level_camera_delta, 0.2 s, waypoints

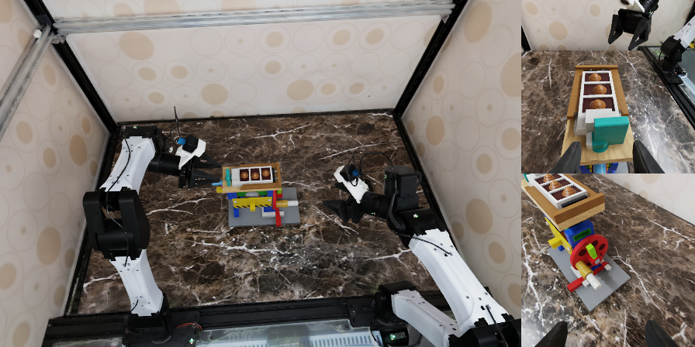R 197 727 400, -69 51 51, 60 0 80, 61. L -123 690 449, 96 27 -3, -2 -5 -100, 43. Camera 927, 0 84 54, 100 0 0

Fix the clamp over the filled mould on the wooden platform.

R500500500500500500501 L499492494496500500499
